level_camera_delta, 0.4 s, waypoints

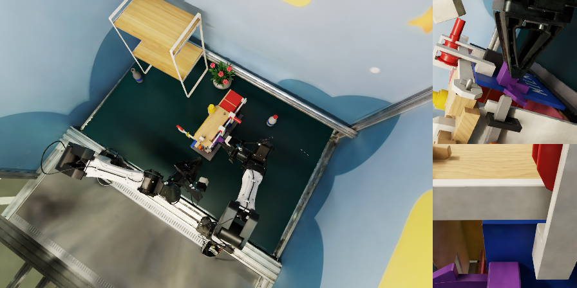R 36 864 193, -78 26 56, 59 1 81, 16. L -69 825 103, 70 21 68, 19 87 -46, 17. Camera 1007, 1 98 21, 100 -1 0

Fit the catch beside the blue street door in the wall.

R500501500499500501511 L500500500500500500499
